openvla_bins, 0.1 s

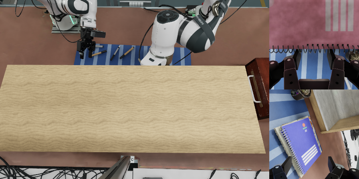R -299 -195 991, -15 94 32, -37 25 -89, 78. L 100 3 765, -1 68 73, -100 -1 -1, 52. Camera 1034, -1 -32 -95

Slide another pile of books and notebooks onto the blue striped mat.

131 120 124 130 149 143 185 128 123 124 122 128 127 148
